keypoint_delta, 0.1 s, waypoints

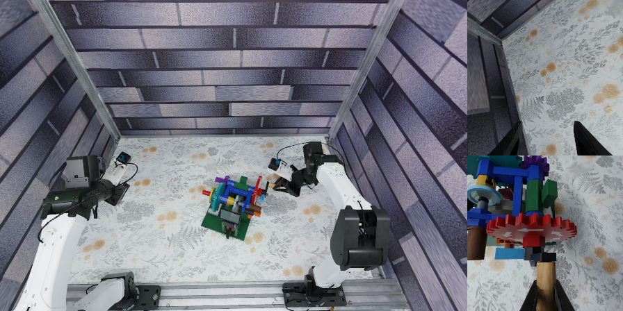R 165 732 446, -61 77 18, 33 5 94, 18. L -377 631 394, -8 74 67, 86 39 -34, 56. Camera 903, 0 78 63, 100 0 0

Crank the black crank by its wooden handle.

R491499476505499522493497488 L500501500497497503505501500
